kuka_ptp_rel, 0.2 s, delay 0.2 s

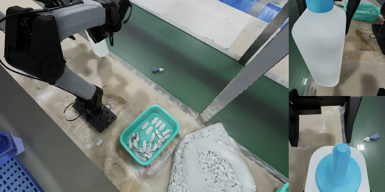R joints 16 76 54 -48 -47 -62, 229 -37 173, 3 77 -64, 100 -6 -2, 57. L joints -5 75 35 -32 69 68, 205 55 139, 3 -94 -35, -100 -5 5, 95. Camera -54 -553 645, 34 29 -89, 65 -76 0

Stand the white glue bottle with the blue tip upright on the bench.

R: PTP_REL {A1 -0.06, A2 -0.13, A3 -0.14, A4 0.26, A5 -0.08, A6 0.15}
R: GRIP(44.8)
L: PTP_REL {A1 -2.68, A2 0.54, A3 -1.36, A4 6.87, A5 -2.16, A6 -5.19}
